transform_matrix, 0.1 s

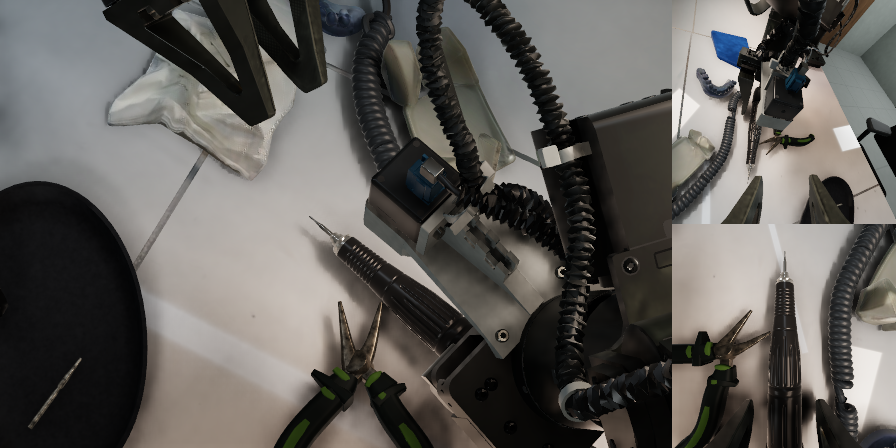R 216 -35 18, 10 43 -90, 97 -26 -2, 45. L 251 93 128, -44 -78 -45, -86 23 45, 33. Camera -24 -77 753, 34 17 -93, 47 -88 1
right matrix: 0.242 0.965 0.099 0.216 0.864 -0.261 0.430 -0.035 0.441 -0.018 -0.898 0.018; gripper: 0.045
left matrix: 0.244 -0.864 -0.441 0.251 -0.585 0.232 -0.777 0.093 0.774 0.447 -0.449 0.128; gripper: 0.033

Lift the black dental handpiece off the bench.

right matrix: 0.236 0.966 0.104 0.215 0.873 -0.258 0.413 -0.037 0.426 -0.007 -0.905 0.013; gripper: 0.044
left matrix: 0.244 -0.864 -0.441 0.251 -0.585 0.232 -0.778 0.093 0.774 0.448 -0.448 0.128; gripper: 0.032
